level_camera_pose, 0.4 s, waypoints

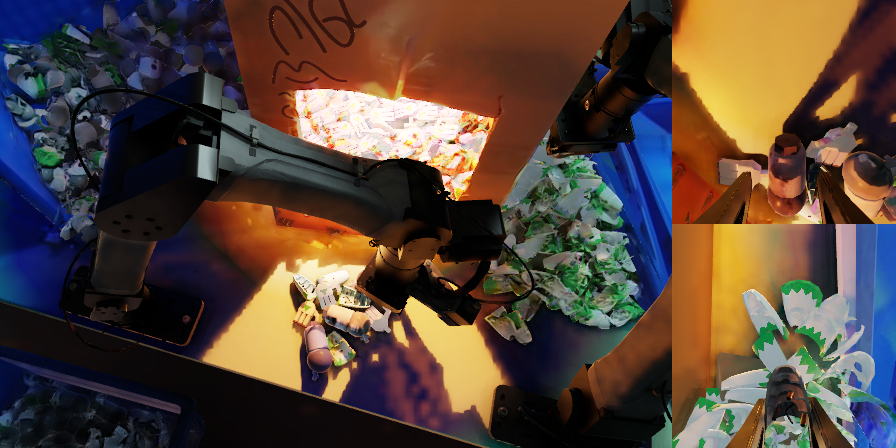R 336 618 419, -4 99 15, 100 3 5, 30. L 75 675 222, -2 100 0, -54 -1 -84, 48. Camera 717, 0 90 43, 100 0 0
R584654355496599515600503505030 L519669305498600500446499416048

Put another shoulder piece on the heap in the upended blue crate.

R584657353496599512600503504025 L518673304498600500445499416048
